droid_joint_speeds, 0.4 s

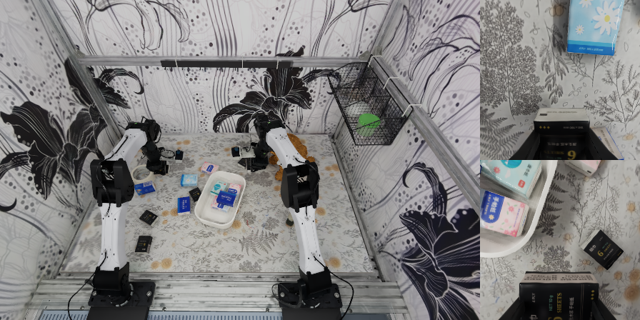R joints 15 139 132 -74 -15 -78, 477 -132 102, 9 30 -95, 99 6 11, 56. L joints -2 140 128 -77 9 82, 477 264 65, 2 -13 -99, -99 -10 0, 40. Camera -142 -84 888, 63 1 -77, 1 -100 0

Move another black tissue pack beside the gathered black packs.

[0.23, -0.25, -0.39, 0.14, 0.02, 0.12, 0.53, 0.08, -0.58, -0.84, 0.29, 0.07, -0.07, 0.71]
